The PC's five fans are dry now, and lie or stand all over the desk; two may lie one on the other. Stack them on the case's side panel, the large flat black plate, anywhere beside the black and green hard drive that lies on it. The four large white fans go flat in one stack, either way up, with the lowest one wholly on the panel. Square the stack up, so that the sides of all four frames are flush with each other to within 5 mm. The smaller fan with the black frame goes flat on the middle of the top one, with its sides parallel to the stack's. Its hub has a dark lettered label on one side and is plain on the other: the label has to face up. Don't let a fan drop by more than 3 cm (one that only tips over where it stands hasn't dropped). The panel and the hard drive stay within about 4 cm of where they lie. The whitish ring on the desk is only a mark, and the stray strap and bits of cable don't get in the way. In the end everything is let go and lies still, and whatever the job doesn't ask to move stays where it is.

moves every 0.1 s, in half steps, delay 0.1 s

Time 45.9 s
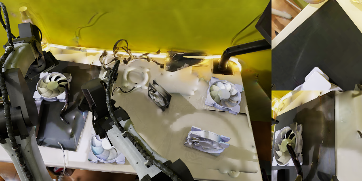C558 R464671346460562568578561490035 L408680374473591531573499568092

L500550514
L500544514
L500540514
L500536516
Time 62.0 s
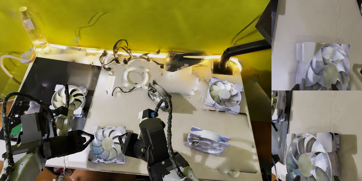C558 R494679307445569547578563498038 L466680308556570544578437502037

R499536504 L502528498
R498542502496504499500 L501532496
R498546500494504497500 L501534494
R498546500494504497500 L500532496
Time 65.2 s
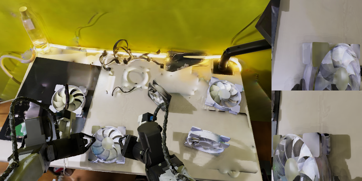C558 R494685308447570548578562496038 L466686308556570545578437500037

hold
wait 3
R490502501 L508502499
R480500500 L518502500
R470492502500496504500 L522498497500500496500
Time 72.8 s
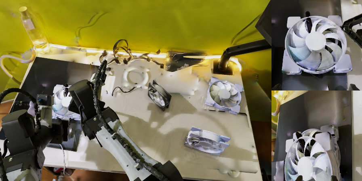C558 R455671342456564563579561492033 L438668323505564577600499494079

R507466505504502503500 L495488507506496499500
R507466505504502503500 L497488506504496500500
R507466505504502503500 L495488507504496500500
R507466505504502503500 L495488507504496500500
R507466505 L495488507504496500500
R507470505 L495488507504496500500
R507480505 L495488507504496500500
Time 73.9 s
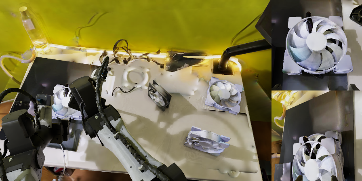C558 R456666343456562565578563493033 L438668323505564577600499495079

R498506498 L497488506
R498506498 L497490504
R498506498 L499490504
R498506498 L499490504
R498506500 L499490504
R498506500 L499490504
R498504500 L499490504
R500522514 L499516506
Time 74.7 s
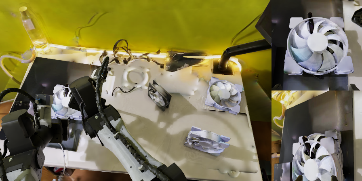C558 R457666343456562565578563493033 L438668323504563577600499496079

R499538528 L501540508
R501554542 L503568506
R504578550 L504584500
R504584534495498495500 L502560502
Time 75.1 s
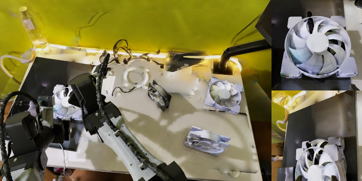C558 R457665347456560567577564493033 L438673324504563578600499495079

R500586516495496495500 L499542506
R493574505498494498500 L497528508510500503500
R488560503500492500500 L498530502506500501500
R490558501498492498500 L501520506
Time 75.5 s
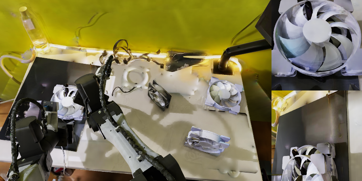C558 R458671350458561567577563492033 L438681325504563578600499495079

R492562497496494497500 L502502518
R495564495496494497500 L502502516
R495560495496494497500 L502496516
R495560495494494497500 L498490516
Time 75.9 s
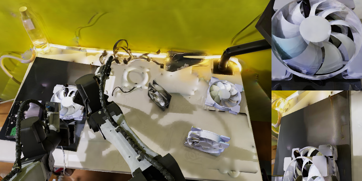C558 R458672351457560568577564493033 L438683326504562578600499495079

R495556495494494497500 L498488516
R495556495496494497500 L499496510
R495556495494494497500 L501504510
R495556495494494497500 L503510510
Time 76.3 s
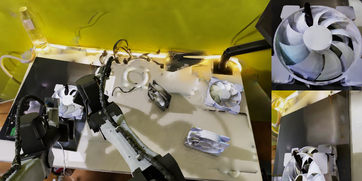C558 R458672351457560568577564493033 L438680329504560580600500495079

R495556495493494495500 L501508510
R495556495493494495500 L501504508
R495556495493494495500 L499500506
R495556495494494497500
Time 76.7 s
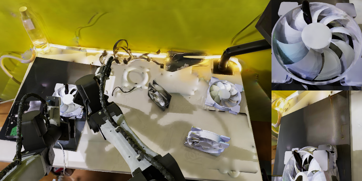C558 R458672351457559568577564493033 L438681330504562579600499495079

R495556495494494497500
R496550497496496497500
R496538497496496497500
R496534497
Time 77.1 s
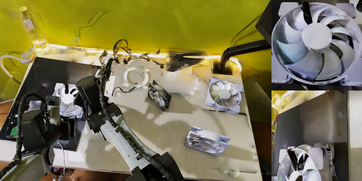C558 R457675351457561566577563493033 L438681330504562579600499495079

R496534497
R496534497
R496534497
R496534497
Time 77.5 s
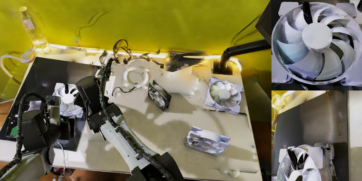C558 R457675351457561566577563493033 L438681331504562579600499495079

R496528497
R496516499
hold
R498494500
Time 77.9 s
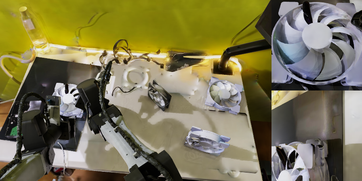C558 R457680350457563565579561492033 L438681331504562579600499495079

R498494500
R498494500
R498494500
R498494500
R498494500
R498494500
R500496500
R500496500
R500496500
R500496500
R494494501 L502500502500498500500
R488494501 L504500503500494500500
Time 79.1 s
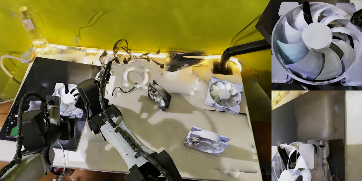C558 R457680350457563565578562493033 L438681331504562579600499495079

R486492502 L504500503500492500500
R490492503 L499500508500494500500
R494500501 L495500511
R496506499 L495500509
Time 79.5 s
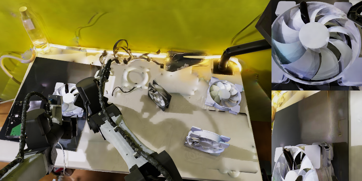C558 R456678351456561566578563494033 L440681331503562578600499497079

R498508498 L497496506
R498506498 L496496502
R498506498 L496496502
R498506498 L496496502
R498506498 L496496502
R498506498 L496496502
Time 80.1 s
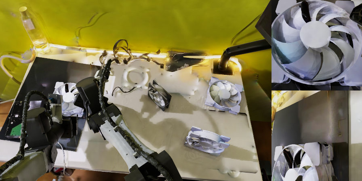C558 R456678351456561566578563494033 L439682332502563578600499498079

R498506498 L496496502
R498504498 L498496502
L498496502
hold
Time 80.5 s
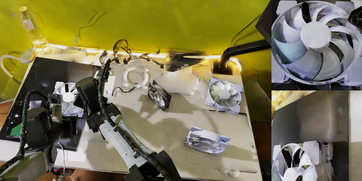C558 R456679351456562565578562493033 L439681332502562578600499498079

hold
hold
hold
hold
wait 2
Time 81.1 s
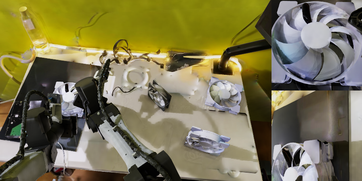C558 R456678351456562565578562493033 L439681332502562578600499498079

hold
R498500496 L494484483502500500500
R493500491 L490468467506502499500
R489500493 L490460451506504499500
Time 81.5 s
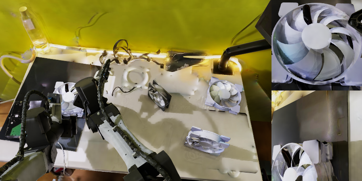C558 R456679351457563565578562492033 L438679332501560580600500499079

R487500494 L497476442500508498500
R490500497 L507504439489512495500
R496500500 L516530448483512494500
R496500500 L518534453483512494500
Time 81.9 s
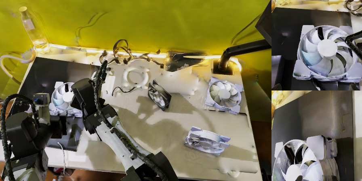C558 R454678350457562565578562493033 L434668328498552585600502501079

R496500500 L519528459485512494500
R494500501 L513520460489510495500
R494500499 L512518464489510495500
R494500499 L514516468491510495500
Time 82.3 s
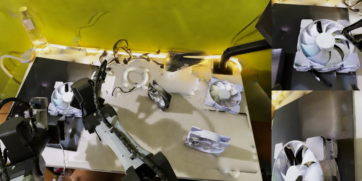C558 R454679350457563565578562492033 L434667324500553585600501499079

R492500497 L514516470491510495500
R492500497 L513510474494508497500
R492500497 L513510476494508497500
R494500497 L514512482494508497500
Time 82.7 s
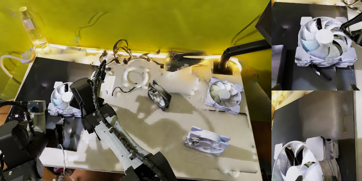C558 R453679350458562566578562492033 L434667321501554584600501498079

R494500497 L512514486494508497500
R496500497 L513514490494508497500
R496500499 L511512491496506497500
R496500497 L511510493496506497500
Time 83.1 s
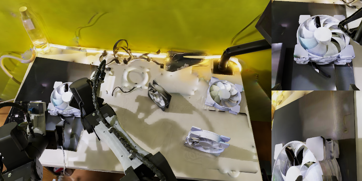C558 R453678350458563566578562492033 L434667320502554584600500498079

R496500497 L509510493496506497500
R496500497 L509510493496506497500
R496500497 L509510493496506497500
R496500497 L509508493496506499500
R496500497 L509508493496506499500
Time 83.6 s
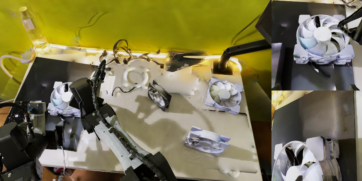C558 R453678350458563565578562492033 L434667320502555584600500497079

R496500499 L509508493496506499500
L509508493496506497500
L509508493496506497500
L509508495496504499500
L509508495496506499500
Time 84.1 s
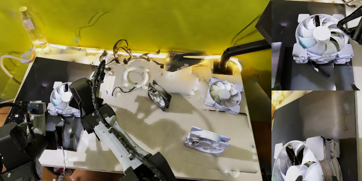C558 R453678350457563565578562492033 L434667320502555584600500497079

L509508495496504499500
L507508493
L507508495
L507508493
L507508493
L507508493
L507508495
L507508495
L505506495
L505506495
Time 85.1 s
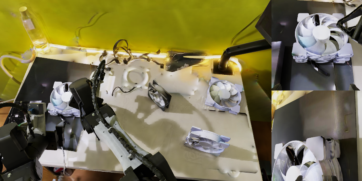C558 R453678350457562565578562492033 L434667320503555583600499497079

R498500500 L505506495
R496500500 L506506497
L506504497
L506504497
L506504497
L506504497
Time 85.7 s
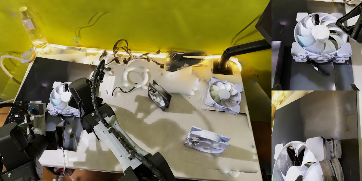C558 R452678351457562565578562492033 L434668319503556583600499497079

L506504497
L506504497
L504504498
L504502498
hold
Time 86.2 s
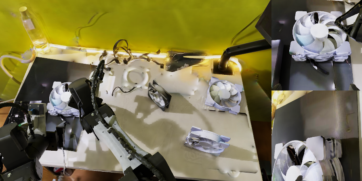C558 R452679350457562565578562492033 L435668319503556583600499497079

hold
hold
hold
R504500500 L505520522496500499500
R510500499 L507540541492500499500
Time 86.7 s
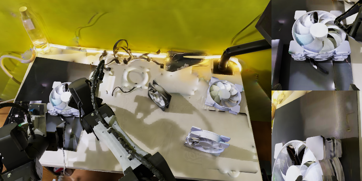C558 R452679350457562565578562492033 L435668319504556582600499496079

R512500499 L505550556488496499500
R514502498 L492542551492490503500
R514498500 L482520547503486506500
R512492503 L477504543511486507500
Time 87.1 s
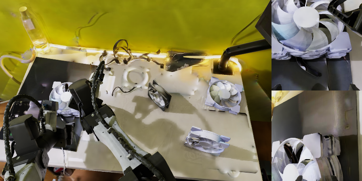C558 R452680349457564564579561492033 L439679324508566575600496492079

R513486504 L480508537511488505500
R513486504 L485510528509490505500
R513486506 L489508522508492503500
R511484507 L490506517506494501500
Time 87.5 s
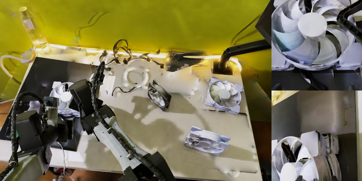C558 R452681349457564564579561492033 L437681329505564576600499495079

R511484507 L492506517504494501500
R511484507 L494506517502494500500
R511484507 L494502519502494500500
R511484507 L492496519502494502500
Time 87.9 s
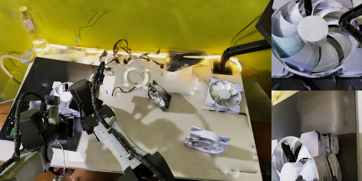C558 R452681349457564564579561492033 L437682331505564577600499495079

R509486505 L492496515502494502500
R506486501 L493498509502494502500
R506486499 L495502505502494500500
R506486499 L494502503502494500500
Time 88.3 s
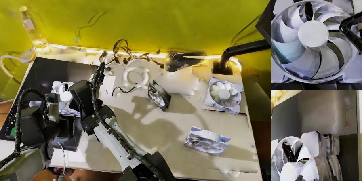C558 R452681349456563564578562493033 L437681332504563577600500495079

R506486499 L494502503
R506486499 L494502503
R506486499 L494502503
R508486499 L494502503
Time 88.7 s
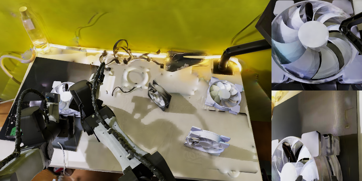C558 R452681349456563564578562493033 L437681332504563577600499496079

R508486499 L494504503
R506486499 L496504500
R506486499 L498504498
R506486499
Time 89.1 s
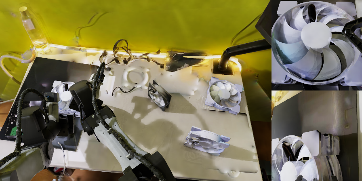C558 R452681349456563564578562493033 L436681333503563578600500497079

R506486499
R506486499
R506486499 L500502496
R506486499
R506486499 L500504496
R506486499 L500504496
R506486499 L501504496
R504488501 L501504496
R504488501 L501506494
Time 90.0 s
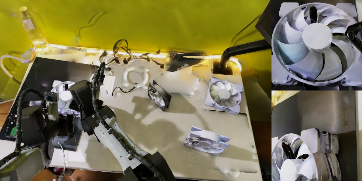C558 R452680349456563564578562492033 L436681333502562579600500498079

R502492504 L503506494
R502494504 L503506494
R502494504 L501506494
R502494504 L503506494
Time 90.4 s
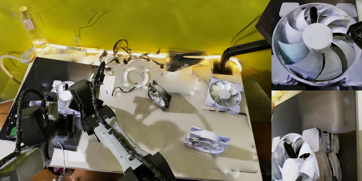C558 R452680349456563564578562493033 L436681334502562579600500498079

R521484504 L501494474
R540472501 L499482456
R549432502504500501532 L501444443
R543390505506498501532 L503420441494504497500
R538394499507488495517 L508430431487508496500
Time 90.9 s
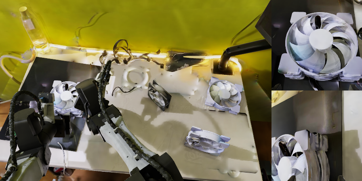C558 R459676348458565564579560491057 L435672330499558582600501500079

R538422485504482485500 L506450419483510496500
R542456479502476480500 L512480404479512493500
R534488482498480480500 L518504419479514491500
R545498474495476476500 L526512448483514492500
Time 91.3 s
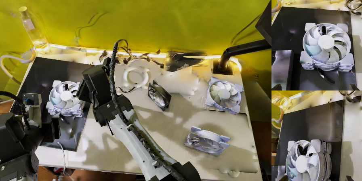C558 R466661347457564564582557499065 L431659321497556583600503502079

R557496469496472470500 L529514472487516492500
R549494470497474474500 L522512483489512493500
R555478471499472474500 L517504490494510497500
R559474469500468470500 L513498492496508499500
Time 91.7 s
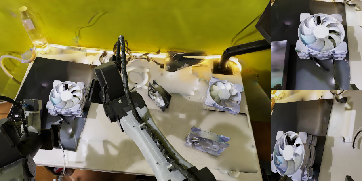C558 R475659344459570558589546507065 L433661317501560580600500498079

R545486470497472474500 L511496495498506498500
R552484467497470472500 L509494495498506498500
R556482465496468470500 L507494495
R545482472499472476500 L507494495
